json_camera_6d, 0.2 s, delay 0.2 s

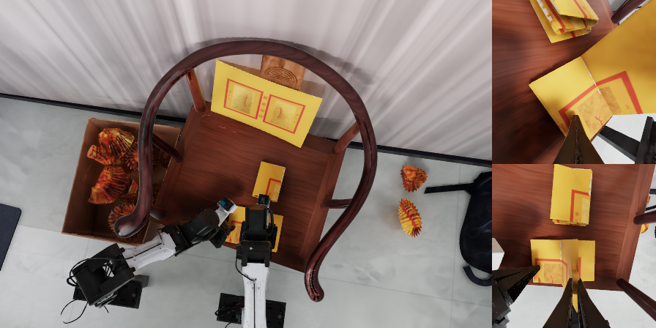R 46 191 1245, 13 -10 99, 98 16 -11, 8. L -46 207 1335, 67 3 74, 62 53 -58, 0. Camera 1374, 0 -21 -98
{"right": {"position": [0.046, 0.191, 1.245], "rotation": [0.150, -0.981, -0.120, 0.980, 0.163, -0.110], "gripper": 0.008}, "left": {"position": [-0.046, 0.207, 1.335], "rotation": [0.415, -0.846, -0.335, 0.619, 0.533, -0.577], "gripper": 0.000}}

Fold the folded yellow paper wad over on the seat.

{"right": {"position": [0.009, 0.186, 1.236], "rotation": [0.229, -0.966, -0.123, 0.973, 0.221, 0.071], "gripper": 0.000}, "left": {"position": [-0.048, 0.208, 1.337], "rotation": [0.419, -0.847, -0.327, 0.627, 0.530, -0.571], "gripper": 0.000}}
